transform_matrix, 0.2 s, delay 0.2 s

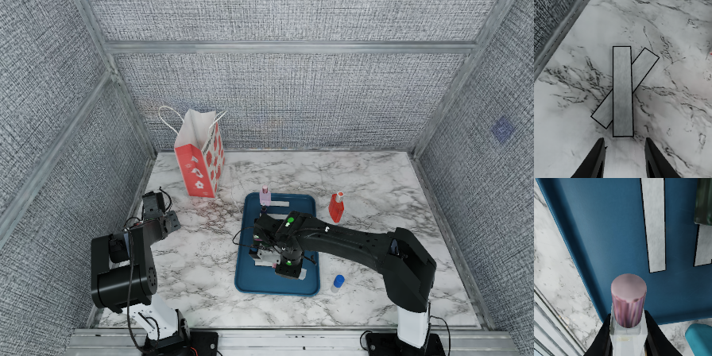R 191 4 81, 0 -1 -100, 97 -24 0, 25. L 368 430 38, 52 27 -81, 47 -88 1, 37. Camera -119 58 896, 63 1 -78, 1 -100 -1
right matrix: 0.240 0.971 0.001 0.191 0.971 -0.240 -0.009 0.004 -0.008 0.003 -1.000 0.081; gripper: 0.025
left matrix: 0.712 0.473 0.518 0.368 0.389 -0.881 0.269 0.430 0.584 0.010 -0.812 0.038; gripper: 0.037

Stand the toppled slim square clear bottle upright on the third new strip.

right matrix: 0.371 0.917 0.145 0.198 0.849 -0.399 0.346 0.040 0.375 -0.005 -0.927 0.118; gripper: 0.000
left matrix: 0.712 0.473 0.519 0.368 0.389 -0.881 0.270 0.430 0.585 0.010 -0.811 0.038; gripper: 0.036
